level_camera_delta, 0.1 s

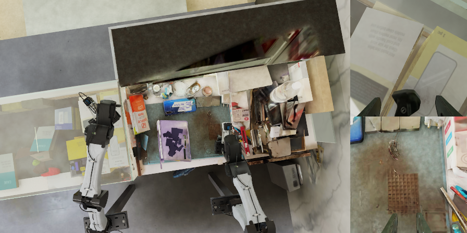R 214 1222 -40, -12 86 49, 99 10 7, 24. L -305 1124 57, -28 91 32, 78 2 63, 67. Camera 1298, 0 100 4, 100 0 0

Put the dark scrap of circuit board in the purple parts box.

R500500500500500500499 L500500499499500500501
